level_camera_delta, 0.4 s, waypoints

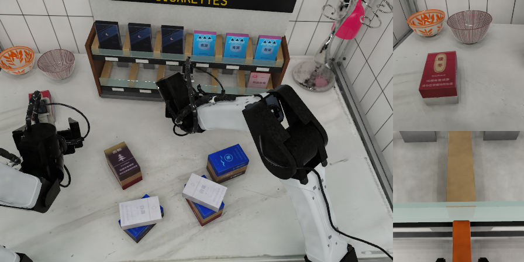R 3 693 622, 2 60 80, 100 1 -4, 24. L -332 640 479, -32 29 90, 95 10 31, 92. Camera 742, 4 80 59, 100 -5 0

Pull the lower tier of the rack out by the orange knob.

R500500440484501499489
